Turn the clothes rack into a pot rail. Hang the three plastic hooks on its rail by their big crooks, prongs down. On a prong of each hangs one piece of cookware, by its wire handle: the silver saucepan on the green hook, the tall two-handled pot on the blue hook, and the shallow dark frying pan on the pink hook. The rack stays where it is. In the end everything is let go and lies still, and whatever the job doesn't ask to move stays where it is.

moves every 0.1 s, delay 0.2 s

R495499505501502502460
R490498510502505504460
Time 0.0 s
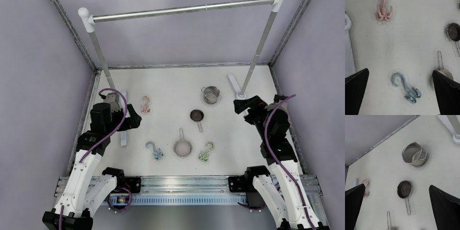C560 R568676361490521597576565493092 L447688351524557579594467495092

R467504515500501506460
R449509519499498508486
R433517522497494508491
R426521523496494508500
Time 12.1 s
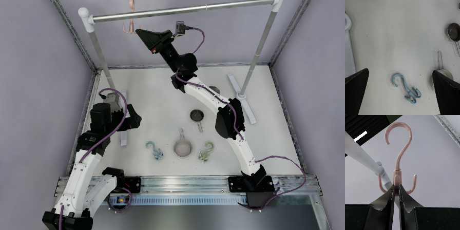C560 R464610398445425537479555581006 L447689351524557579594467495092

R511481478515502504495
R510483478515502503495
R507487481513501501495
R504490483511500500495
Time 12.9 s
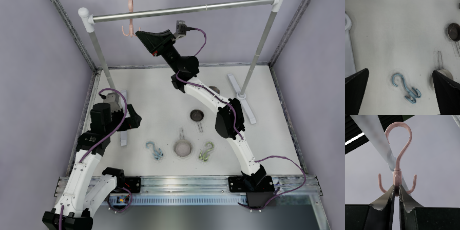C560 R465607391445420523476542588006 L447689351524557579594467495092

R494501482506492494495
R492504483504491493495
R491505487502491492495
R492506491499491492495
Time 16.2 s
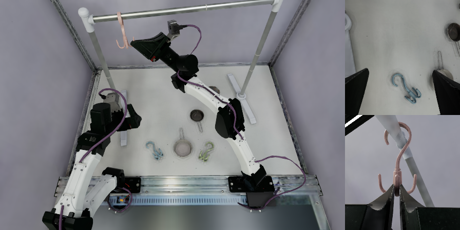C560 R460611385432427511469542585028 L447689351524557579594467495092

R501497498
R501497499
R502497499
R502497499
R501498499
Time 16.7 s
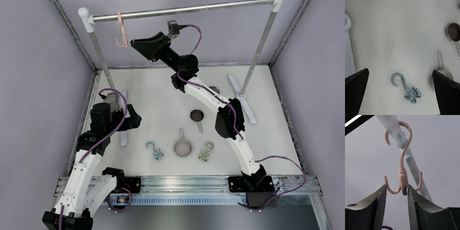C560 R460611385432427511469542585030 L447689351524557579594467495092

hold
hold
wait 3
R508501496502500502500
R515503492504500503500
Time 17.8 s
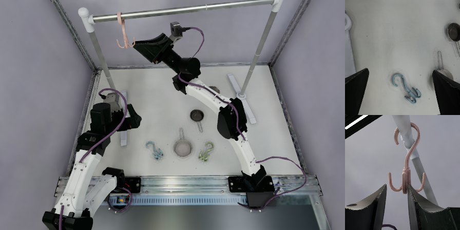C560 R464613382434426509467539586030 L447689351524557579594467495092

R514564486491502482510
R510570478488502477510
R510577469486502472508
R509583464485502469500
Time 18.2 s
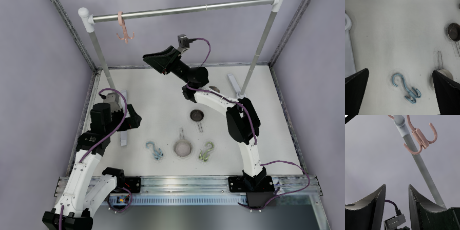C560 R470629378424437517475552582039 L447689351524557579594467495092

R508592460483502466500
R506602458481501463500
R505609455479501461500
R507612453478501460500
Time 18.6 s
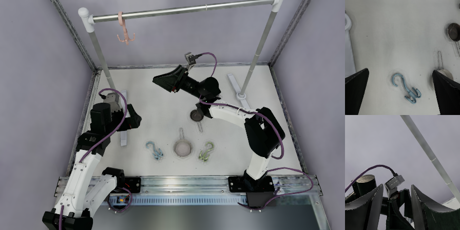C560 R477647366411462526493567574039 L447689351524557579594467495092

R510613454478502460500
R513613454478503461500
R515613454479503461500
R517613452479503461500
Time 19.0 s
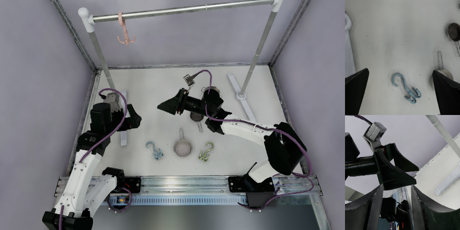C560 R480670350404496529516577561039 L447689351524557579594467495092

R516607452481502463500
R516600452483501465500
R512594458485500469500
R508591463488500473500
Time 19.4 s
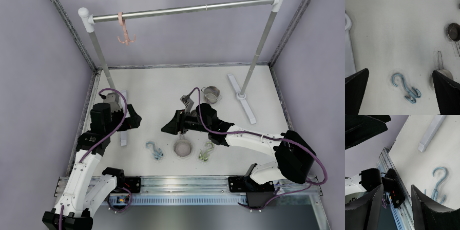C560 R483694336409530528540578548039 L447689351524557579594467495092

R505584474490500478500
R503583480490500480500
R505567488492500485500
R505549492495500490500
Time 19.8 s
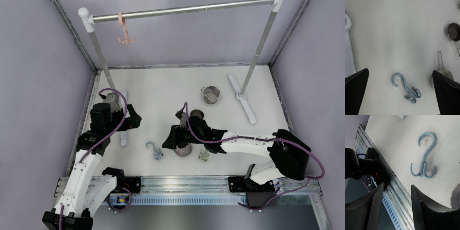C560 R483713327416550523555572542039 L447689351524557579594467495092

R505532493497500494500
R504524493498499496500
R504523493498499496500
R505524492498499495500
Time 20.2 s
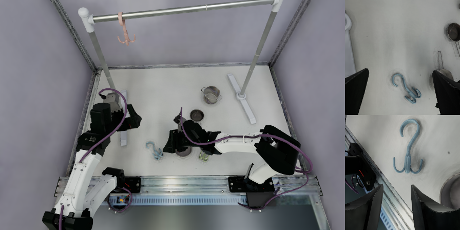C560 R483719327419554523559571540039 L447689351524557579594467495092

R505524492497499495500
R506525492497499495500
R506522492497499495500
R504514494498499497500
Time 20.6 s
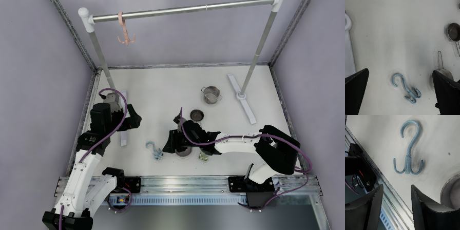C560 R484721326420555522559570540039 L447689351524557579594467495092

R500503498
R499499500
hold
hold
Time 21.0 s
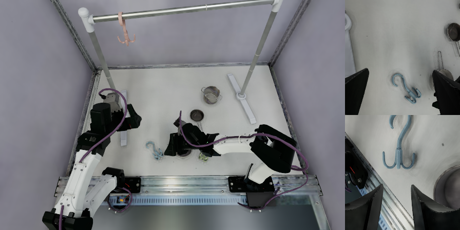C560 R485725325421558521561569539039 L447689351524557579594467495092

hold
hold
R494502504500501501500
R488504507500503502500
R481510509499503502500
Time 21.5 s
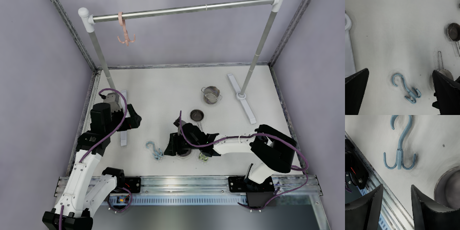C560 R485725325421558521561569539039 L447689351524557579594467495092

R475512511499503502500
R472507511500502503500
R469501512502501504500
R474493511503501505500
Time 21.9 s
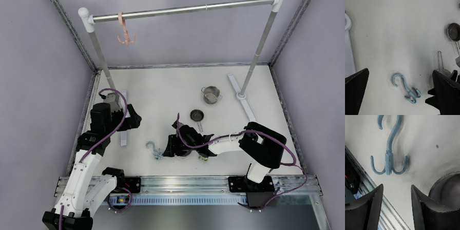C560 R482734326424562520564568535039 L447689351524557579594467495092

R478490510503501505500
R484488508503501505500
R487487507502501504500
R488487506502500504500
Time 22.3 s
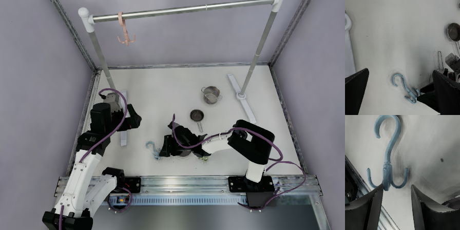C560 R478736327423561521564568535039 L447689351524557579594467495092

R489488506502500503500
R490488506502500503500
R490488505502500503500
R492490504
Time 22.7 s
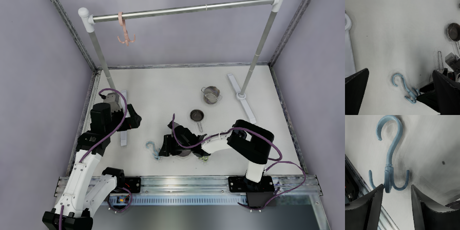C560 R477735327423560521563569536039 L447689351524557579594467495092

R496495502
R499498501
R500500500
hold
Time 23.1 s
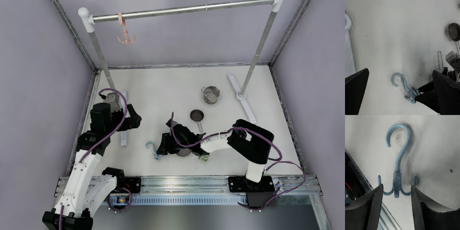C560 R475733328421558522561570536039 L447689351524557579594467495092

R500500500500500500460
R500500500500500500460
R500500500500500500474
R500500500500500500494
